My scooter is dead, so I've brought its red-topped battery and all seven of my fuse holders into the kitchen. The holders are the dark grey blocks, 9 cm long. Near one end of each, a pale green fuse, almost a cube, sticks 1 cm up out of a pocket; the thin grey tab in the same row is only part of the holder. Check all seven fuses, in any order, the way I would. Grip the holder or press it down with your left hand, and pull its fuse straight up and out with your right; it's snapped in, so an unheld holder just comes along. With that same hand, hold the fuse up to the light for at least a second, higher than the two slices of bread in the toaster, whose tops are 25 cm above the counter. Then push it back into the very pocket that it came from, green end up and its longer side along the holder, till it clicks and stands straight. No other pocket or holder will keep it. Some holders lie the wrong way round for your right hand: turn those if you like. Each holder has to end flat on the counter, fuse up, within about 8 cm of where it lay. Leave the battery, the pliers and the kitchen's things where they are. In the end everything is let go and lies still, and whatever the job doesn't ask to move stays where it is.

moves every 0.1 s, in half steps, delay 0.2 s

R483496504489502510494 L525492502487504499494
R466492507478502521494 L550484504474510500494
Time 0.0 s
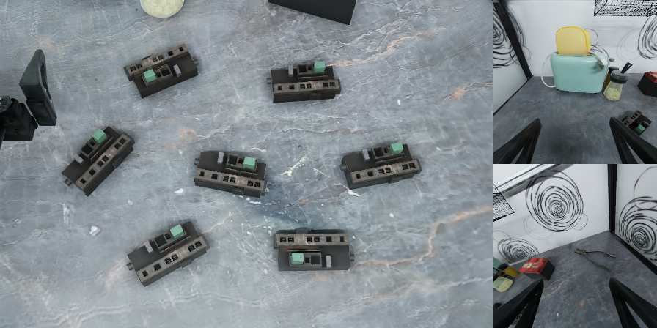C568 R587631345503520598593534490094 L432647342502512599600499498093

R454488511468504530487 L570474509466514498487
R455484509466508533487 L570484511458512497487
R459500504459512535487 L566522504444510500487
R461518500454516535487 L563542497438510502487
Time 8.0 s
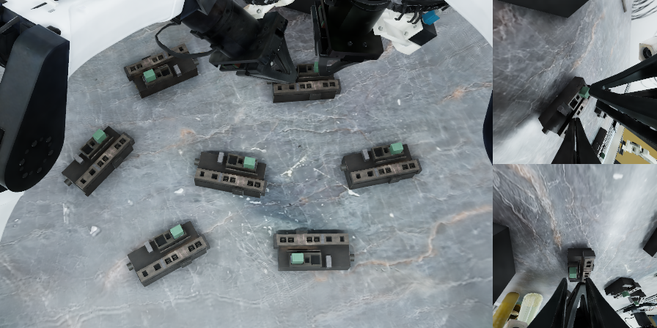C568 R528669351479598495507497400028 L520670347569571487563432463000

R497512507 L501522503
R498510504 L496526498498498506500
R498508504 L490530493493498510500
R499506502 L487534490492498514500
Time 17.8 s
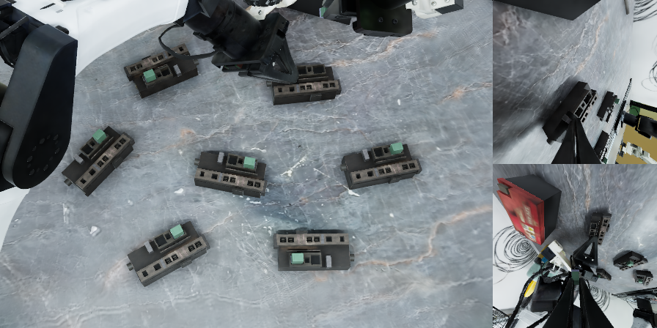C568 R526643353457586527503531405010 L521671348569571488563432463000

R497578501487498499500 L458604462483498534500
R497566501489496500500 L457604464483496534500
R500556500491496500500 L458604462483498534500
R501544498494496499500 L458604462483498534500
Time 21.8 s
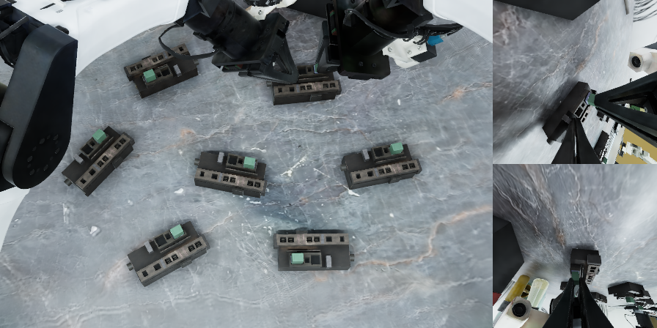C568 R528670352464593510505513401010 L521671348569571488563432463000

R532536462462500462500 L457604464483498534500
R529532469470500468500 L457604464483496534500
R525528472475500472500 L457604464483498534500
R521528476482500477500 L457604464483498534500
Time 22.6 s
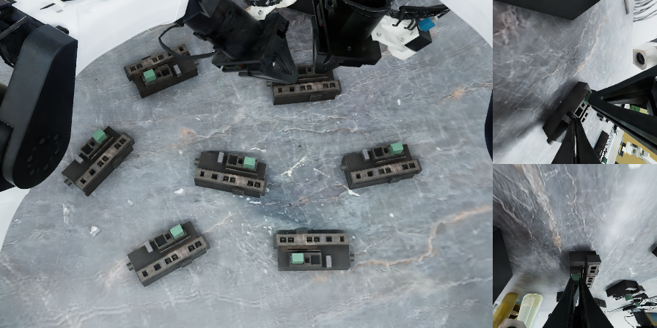C568 R528672352475597495508497400010 L521671348569571488563432463000

R505526498498500490500 L457604464483498534500
R505526498498500490500 L457604464483498534500
R505526498498500490500 L457604464483498534500
R505526498498500490500 L457604464483498534500
R505526498498500490500 L457604464483498534500
R505526498498500490500 L457604464483498534500
R505526498498500490500 L457604464483498534500
R505526498498500490500 L457604464483498534500
R505526498498500490500 L457604464483498534500
R503518499499500493518 L469576471487498525500
R503508499499500497518 L477550482493500517500
R500500500500500500512 L488528488496500509500
R502488496 L492500492499500506500
R502480496 L497470497502500501500
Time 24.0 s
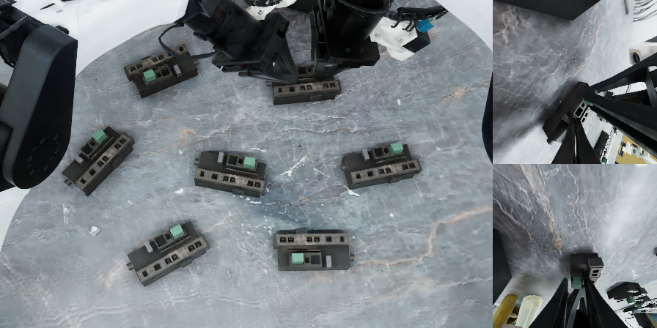C568 R528673352475597495508497400027 L521671348569571488563432463000

R503476497 L502442501503502497500
R503476497 L502442501
R503436497 L506402502506502496500
R503396499 L510360507508502491500
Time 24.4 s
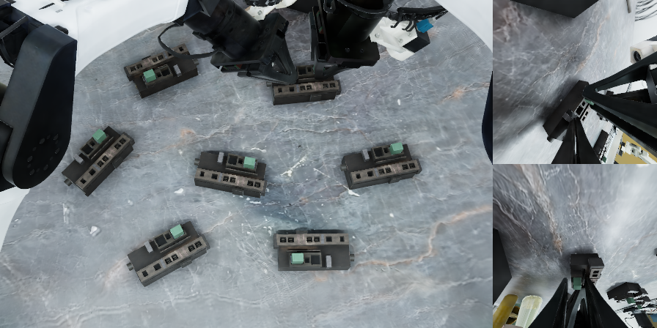C568 R528673352475597495508497400027 L520671348568572486565433465000

R519394476501498498500 L532358488510502487500
R541414446499496497500 L547374462510500487500
R558440416494494493500 L556398437507500488500
R564454417498494495500 L563416429507498488500
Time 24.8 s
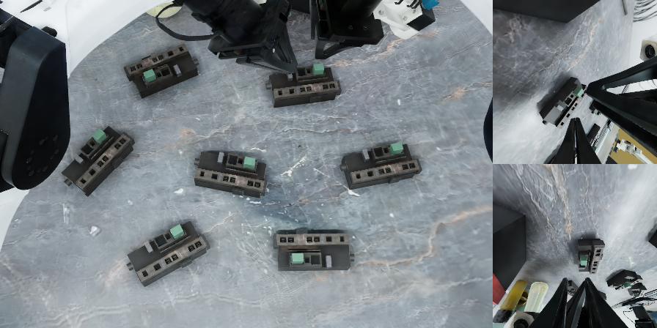C568 R527663353474597498509500400027 L520663347565574485568434467000

R562462427502494496500 L567426440510496482500
R559474430503492497500 L565432452512492481500
R555486439508492497500 L566442459513490480500
R552496444510492498500 L569448462514490478500
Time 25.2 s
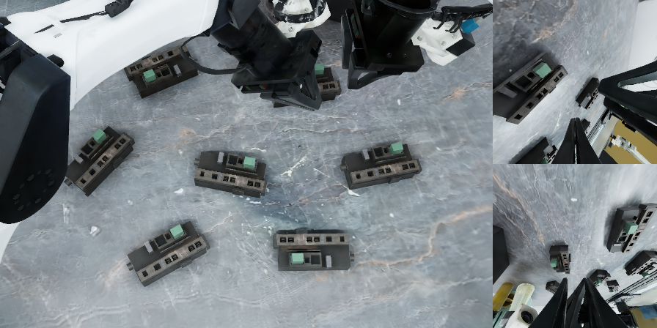C568 R538659338477597491512494401027 L528663330561577481570436470000

R547500451510492498500 L568448468515492476500
R534494471512494498500 L558438486516494474500
R528498481512494498500 L554436497516494474500
R523500486512494498500 L549436504517494475500
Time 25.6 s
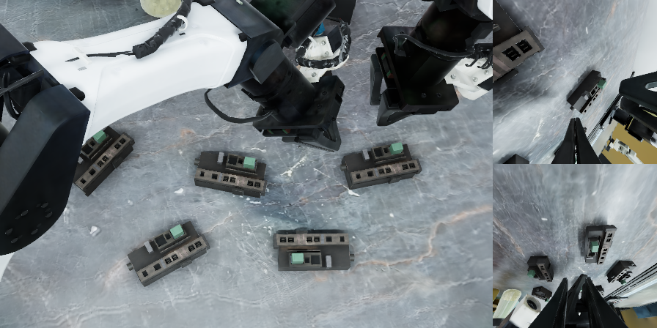C568 R545662329477597490515494401027 L534668321560578481573437472000

R525504483510496498500 L545438502516496474500
R523500486508496497500 L540438502515496476500
R519494491508498497500 L540432502516498474500
R516492494510498498500 L539434501515500476500
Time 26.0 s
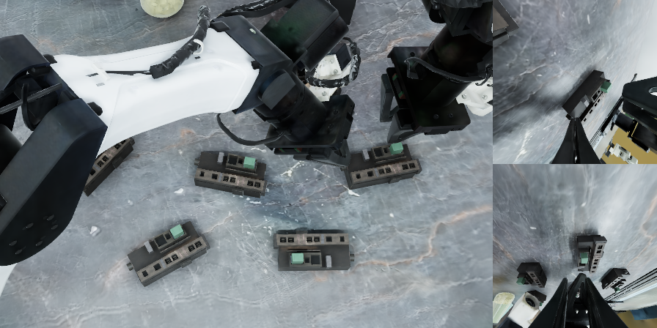C568 R548665325477597491517495402027 L537672318561578483573437474000

R516492494508498497500 L535438500512500477500
R517492492508498497500 L533442499511500479500
R516490494508500497500 L531446498511500481500
R517490492506500496500 L528450497510500482500
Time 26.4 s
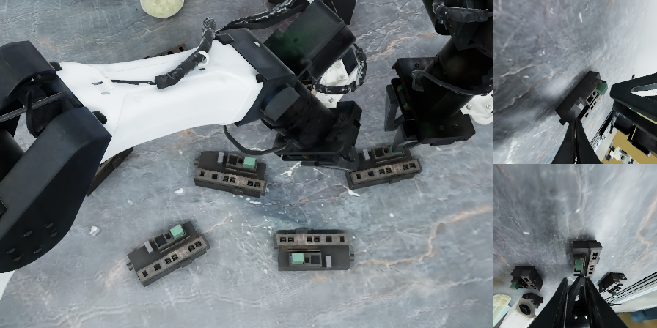C568 R549667323477597491518496402027 L539672317563576485572436473000

R512486497506500496500 L525450498509502484500
R511484500506500496500 L520450498507502483500
R509484500506500496500 L518448499506502485500
R509484500506500496500 L518450499506502485500
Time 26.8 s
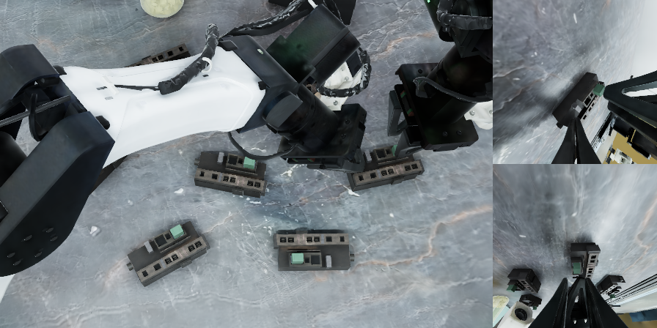C568 R550668323477597492519496402027 L541672316564575487571435473000

R510484498506500496500 L518450499506502485500
R509482500506502496500 L518450499508502486500
R509484500 L517450501508504486500
R507492499 L515452505508502486500
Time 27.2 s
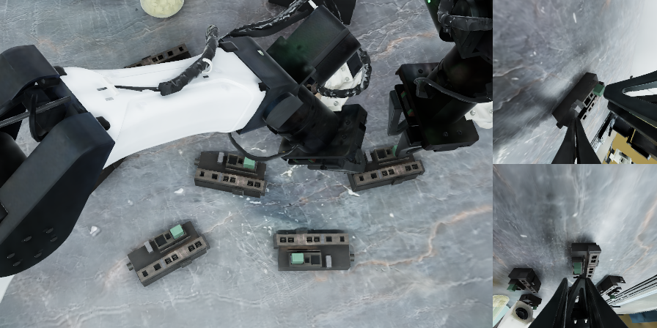C568 R550668323477597493519497402027 L541672316564575487571435473000

R504500495 L513458510506502487500
R502502494 L509472510504500491500
R501502494 L504490506
L503498503
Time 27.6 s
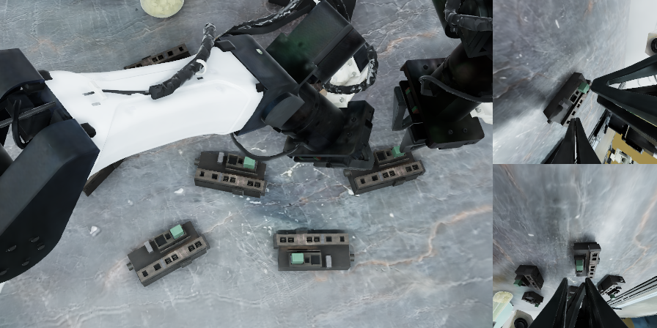C568 R551666323478598496519500402027 L543666316568572488567432470000

hold
hold
hold
hold
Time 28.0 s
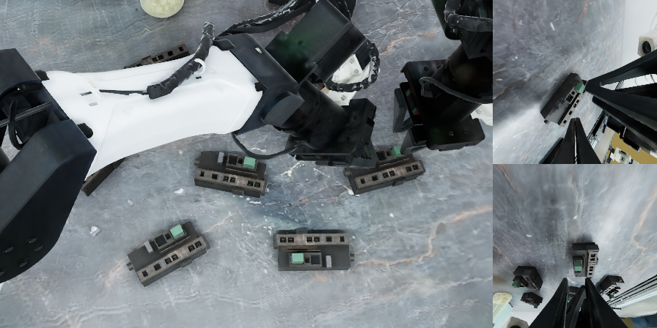C568 R551666323478598495519499402027 L543665316569572488567432470000

hold
R501510498498492499500 L513514501
R502520494498486499500 L523524501
R502518494498486499500 L521526502
R501526498498488499500 L514542502
R498528504500492500500 L503554497
R498530506 L499560497
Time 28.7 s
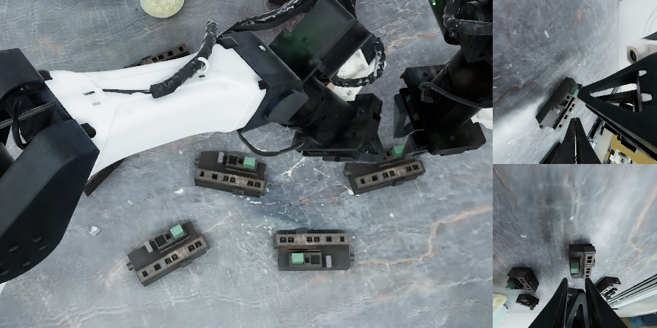C568 R552667321479598493522498402027 L546664317570570489565430470000

R497530507 L495560496
R498524510 L492558494498500506500
R498520510 L485560489495500511500
R499516508 L481558488492500514500
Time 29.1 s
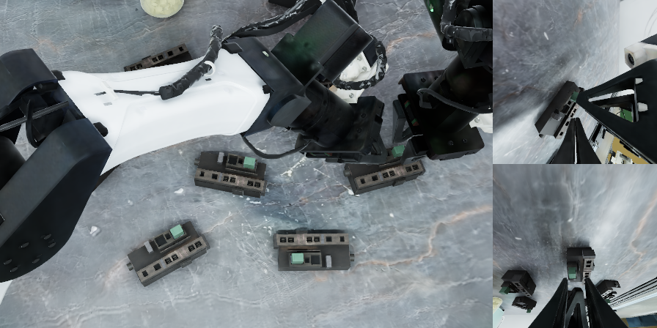C568 R552669321479597493523498403027 L547666317571569490564430469000

R499516508 L478558486491500516500
R498516506 L474560484491498520500
R498516506 L474560484491498520500
R498512504 L475558487492498518500
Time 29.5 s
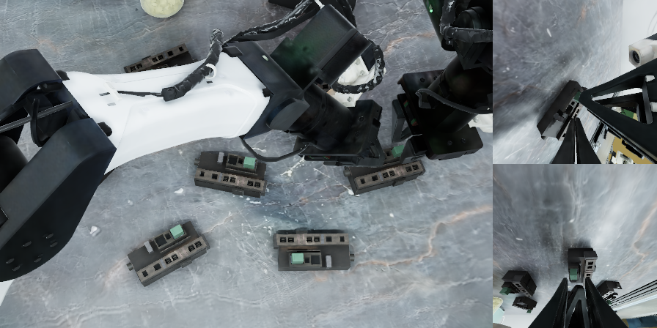C568 R552670321479598493523498403027 L546668317571570489565430470000

R500506504 L479554489493500517500
L481552489494500515500
L482550490494500513500
L484548491494500513500
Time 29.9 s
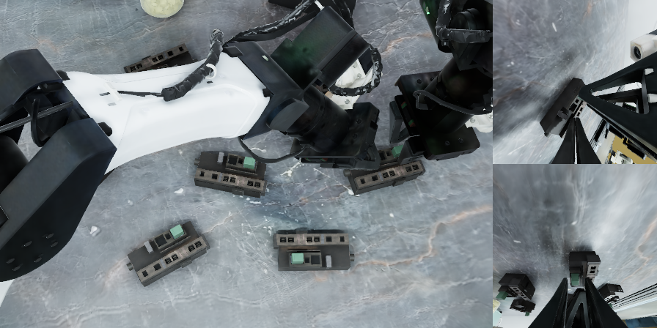C568 R552672322479598493524498403027 L545669316569572488567431471000

L484546491495500511500
L486542492495500511500
L488528493499500508500
L488528493499500508500
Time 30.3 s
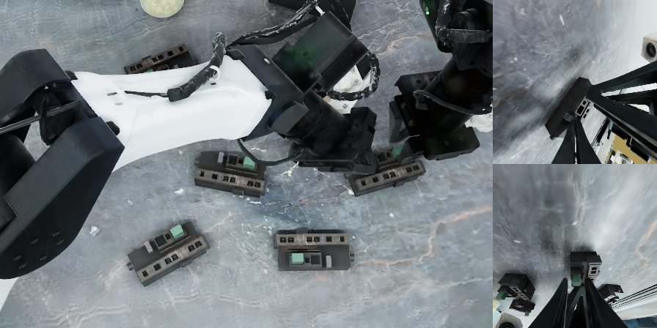C568 R552672322479598493525498403027 L545671316568573488568432472000

R500498500500500500494 L474552484492498518500
R500498500500500500494 L458578477488496528500
R500498500500500500487 L441602470483494539500
R498498499500500500488 L443600471484494537500
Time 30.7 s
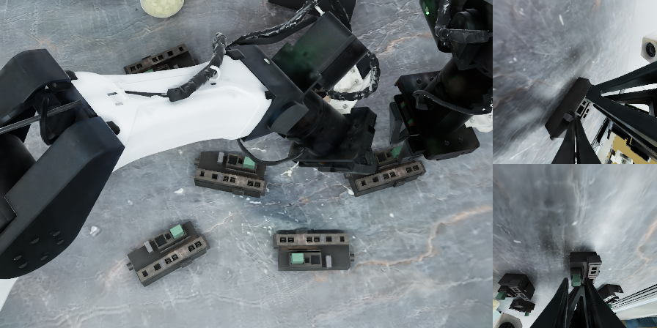C568 R552672322479598493525498403023 L545671316568573488568432472000

R500490500500500500490 L445598472485496535500
R500482500500500500493 L445598472485496535500
R499460502502500501494 L445598472485496535500
R499438502502500501494 L445598472485496535500
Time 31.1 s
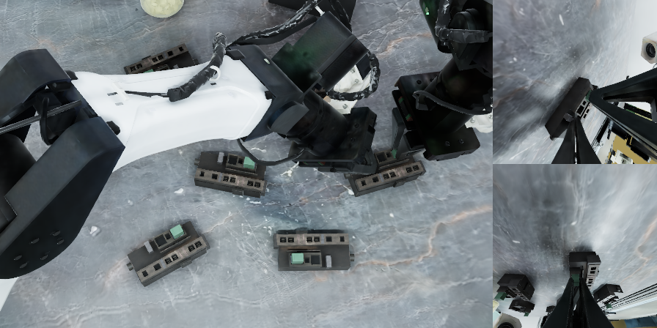C568 R552672321479598492525497403010 L545672316568573488568432472000

R499412502507500503504 L445598472485494535500
R500396500515500505500 L445598472485496535500
R501390492519500506500 L445598472485496535500
R502390490518500508500 L445598472485496535500
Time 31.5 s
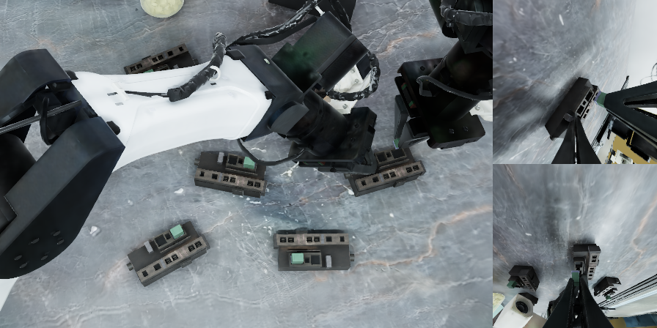C568 R551665323479598494525499403010 L545672316568573488568432472000

R502394490518500508500 L445598472485494535500
R500398491517500507500 L445598472485494535500
R498398488518500508500 L445598472485496535500
R498396490518498508500 L445598472485496535500
